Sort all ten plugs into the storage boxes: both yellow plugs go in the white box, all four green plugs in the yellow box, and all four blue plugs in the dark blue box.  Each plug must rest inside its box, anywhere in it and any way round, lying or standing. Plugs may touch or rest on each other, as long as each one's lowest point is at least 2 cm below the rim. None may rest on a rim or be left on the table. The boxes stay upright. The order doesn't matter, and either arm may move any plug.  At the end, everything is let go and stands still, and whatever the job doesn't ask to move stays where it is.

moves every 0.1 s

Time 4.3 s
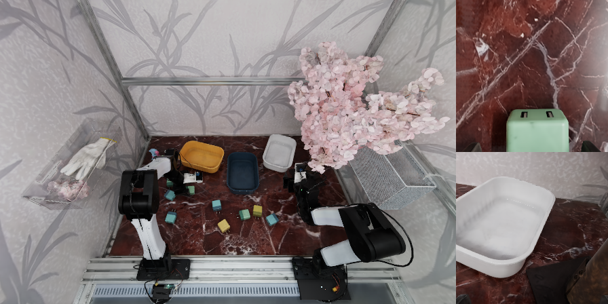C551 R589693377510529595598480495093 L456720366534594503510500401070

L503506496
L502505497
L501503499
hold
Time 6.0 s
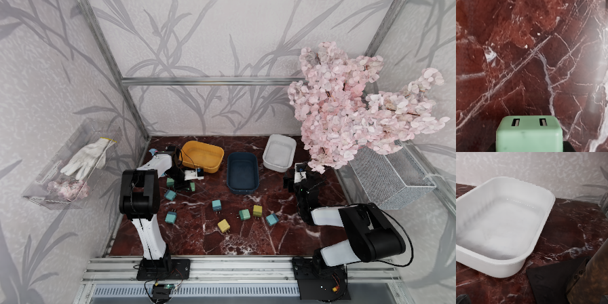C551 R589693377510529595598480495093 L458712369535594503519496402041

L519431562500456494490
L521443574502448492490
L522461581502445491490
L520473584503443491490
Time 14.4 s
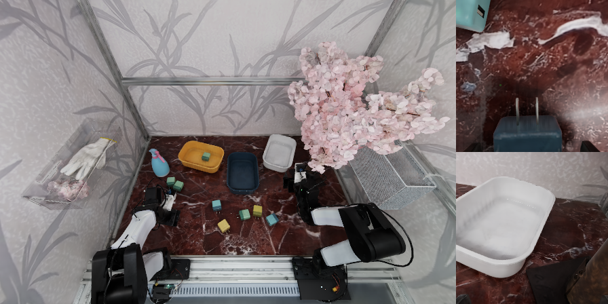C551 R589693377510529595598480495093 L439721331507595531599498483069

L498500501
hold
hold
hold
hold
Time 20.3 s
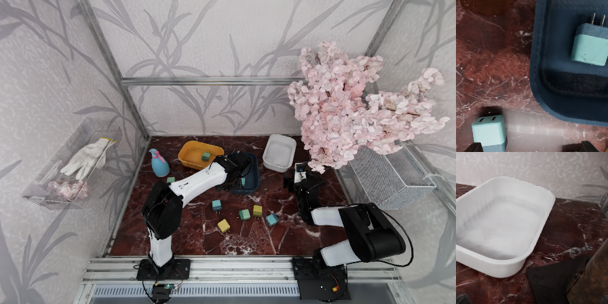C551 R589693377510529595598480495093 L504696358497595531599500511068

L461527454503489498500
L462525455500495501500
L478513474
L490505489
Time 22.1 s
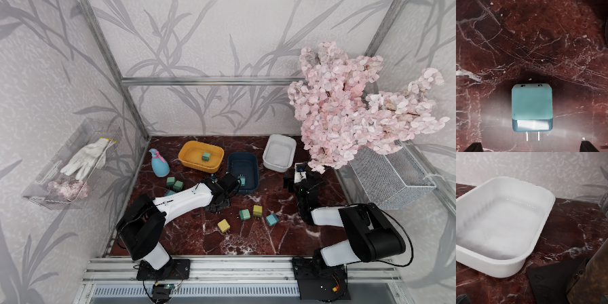C551 R589693377510529595598480495093 L491708343494595531598499521068

L506533513501499499500
L504534514
L502532514
L498527509499501501500
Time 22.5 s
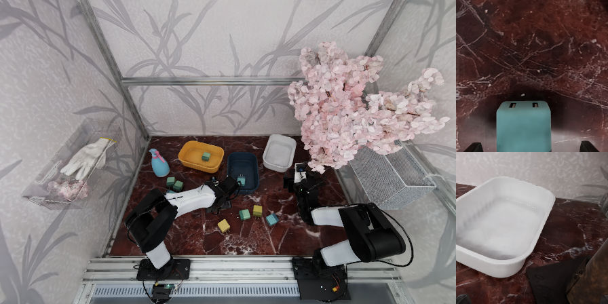C551 R589693377510529595598480495093 L492717345494595532597498523068

L495521504498501502500
L496514502497501502500
L497510501497501502500
L498509501497501502500
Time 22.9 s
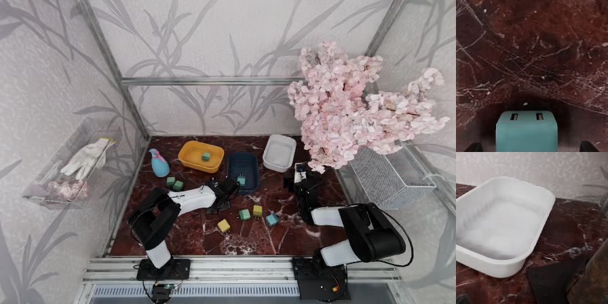C551 R589693377510529595598480495093 L491719346494595532597499523068

L498509501498501502500
L498508501498501502500
L498508501498501502500
L498507500
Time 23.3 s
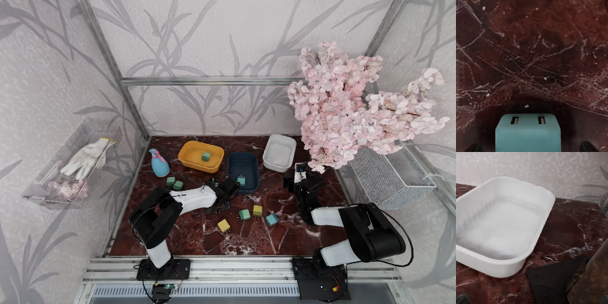C551 R589693377510529595598480495093 L491721346493595531597500523068

L499503501
hold
hold
hold
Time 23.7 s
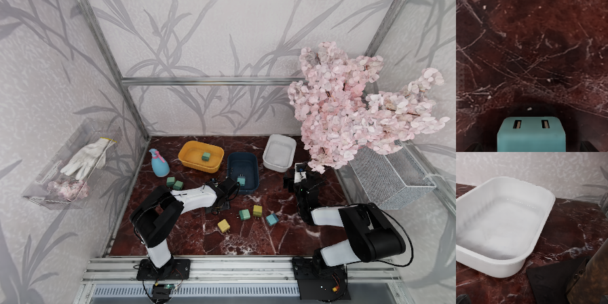C551 R589693377510529595598480495093 L490721346492595530598501522068

hold
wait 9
L500500499499500500460
L500501499499500500460
L500501499499500500478
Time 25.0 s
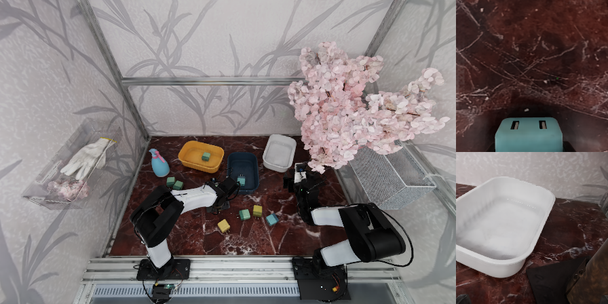C551 R589693377510529595598480495093 L491721346492595530598501522041

L500501499500500500488
L500501499500500500488
L500501499500500500488
L498479498499501501490
L496457497499501502490
L497438504500505505490
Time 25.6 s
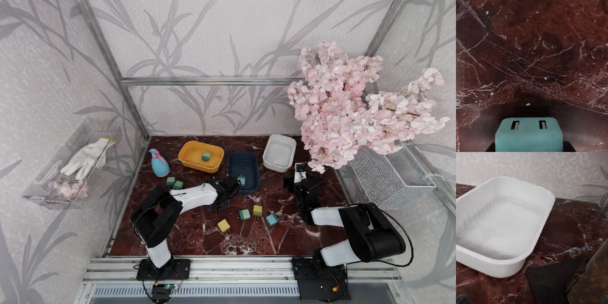C551 R589693377510529595598480495093 L491719346491595529598503522041

L497426509502508507490
L507432529507511506490
L515443546510512506490
L526464564513514504490
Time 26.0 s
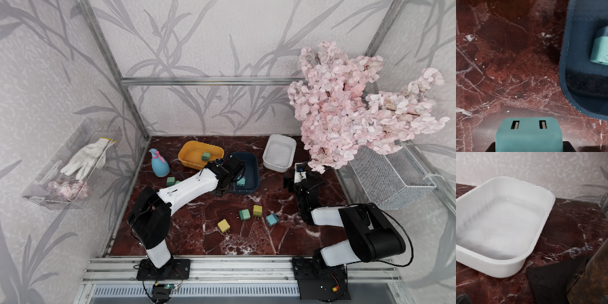C551 R589693377510529595598480495093 L498694359496592539599499513041

L535483575515515504490
L538502576515515504490
L542507578516515502490
L543510577517514500490
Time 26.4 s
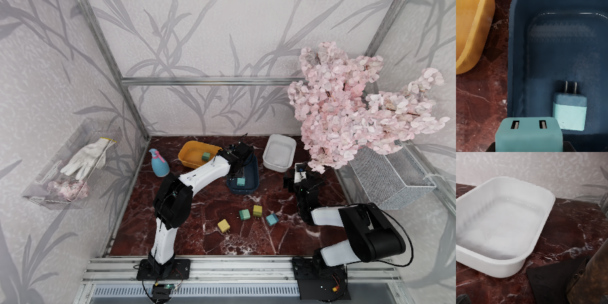C551 R589693377510529595598480495093 L510697382500588548600501499041

L542512577517513499490
L539519572516511498490
L538527567515509497490
L526535544510504497490
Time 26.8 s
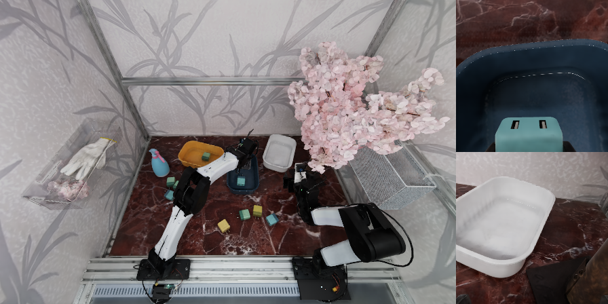C551 R589693377510529595598480495093 L521708402505582556599501489041

L516540525506501497490
L507526509503499498490
L503514503502499499490
L502505502
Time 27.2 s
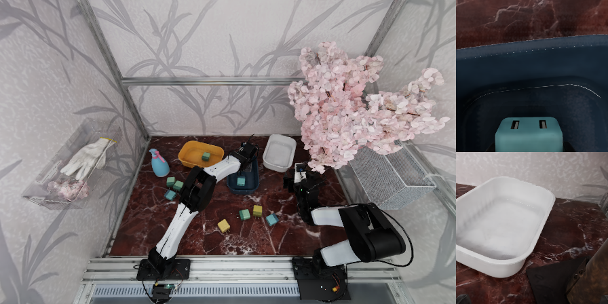C551 R589693377510529595598480495093 L523717405505582557599501489041

L502502502
L502502502
L502502502
L502502502
L502502502
L501503501
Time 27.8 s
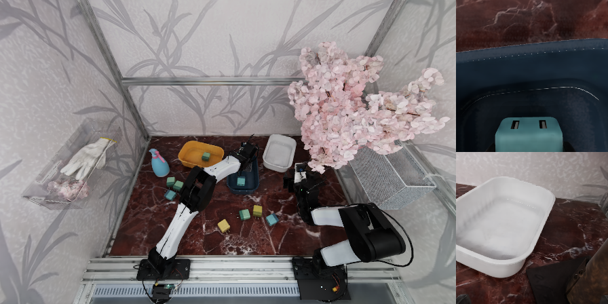C551 R589693377510529595598480495093 L523717405506582557599501489041

L501502501
L500501501
hold
hold
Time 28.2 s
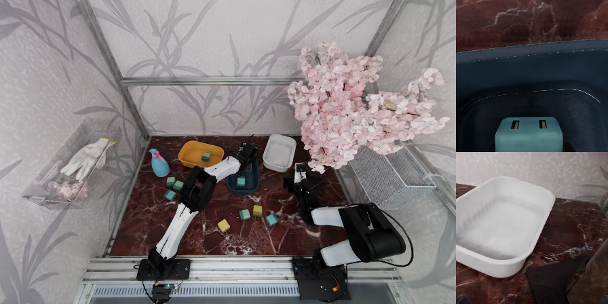C551 R589693377510529595598480495093 L523718406506581558599500489041

hold
hold
hold
L500501499500500500514
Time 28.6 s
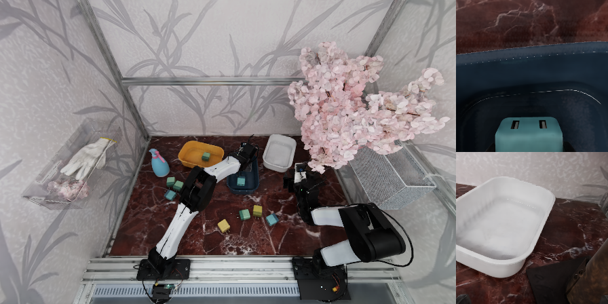C551 R589693377510529595598480495093 L523717406506581558599501490042

L500501499500500500511
L500501499500500500508
hold
hold
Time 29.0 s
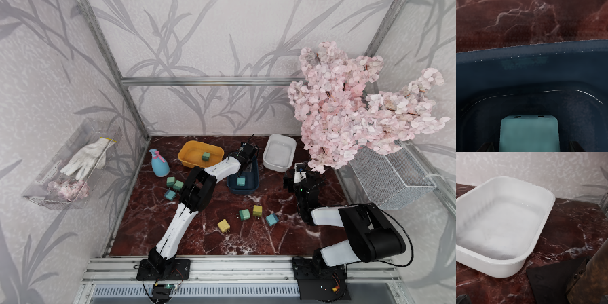C551 R589693377510529595598480495093 L523718406505581558599501490052

hold
L499483491498501501500
L497466482497502502500
L499451461496515501517
L504435444496528498517
L505433425495541498510
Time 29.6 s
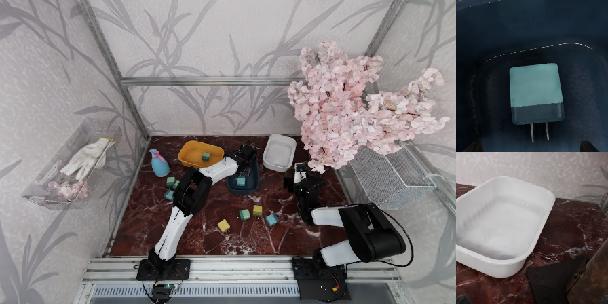C551 R589693377510529595598480495093 L520711393509585551597503478068

L507441418494549497500
L502461410491555501500
L497478405489557504500
L493487404488557507500
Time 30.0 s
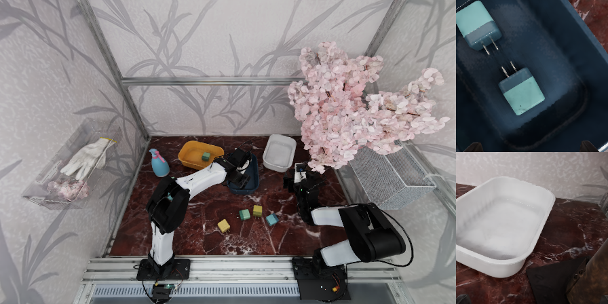C551 R589693377510529595598480495093 L519701368528589535577501436068

L490488403489556508500
L494490408493552506500
L496493412496547505500
L503508437497534503500
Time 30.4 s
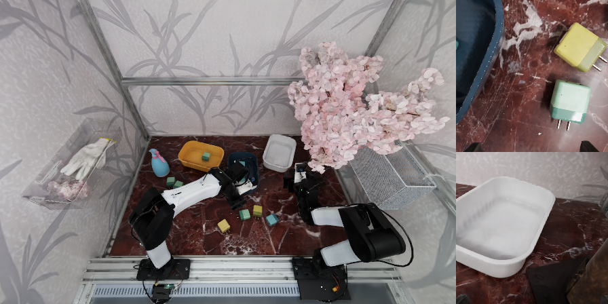C551 R589693377510529595598480495093 L517701341531594514539501408068

L509521462498521502500
L508517483498511500500
L506508494499506498500
L506499497499504497500
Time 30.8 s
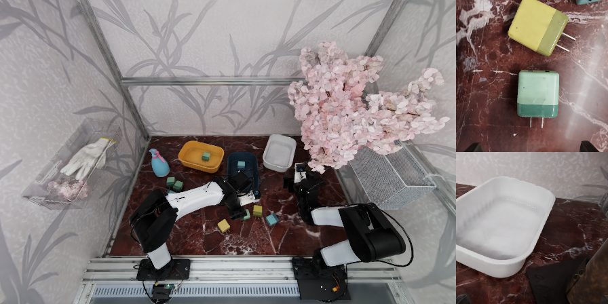C551 R589693377510529595598480495093 L518706334529595509528500404068

L505495498499503497500
L504496496499503497500
L503496496499503498500
L503496496499503498500
